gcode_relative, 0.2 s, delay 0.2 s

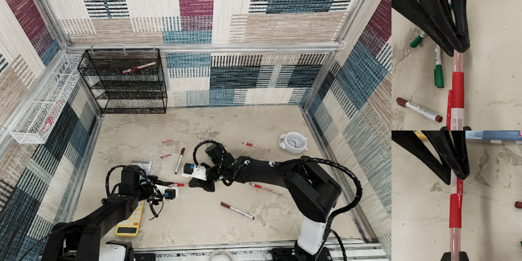R 264 70 75, -1 75 -66, 100 -1 -2, 8. L 260 159 76, 43 -72 -54, -78 1 -63, 12. Camera -113 56 880, 63 -1 -78, -3 -100 -1

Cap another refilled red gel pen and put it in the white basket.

T1 G91 G1 X-1.0 Y1.0 Z-0.2 A0.0 B0.0 C0.0 S0.0
T2 G91 G1 X0.4 Y-0.2 Z0.0 A0.0 B0.0 C0.0 S0.0
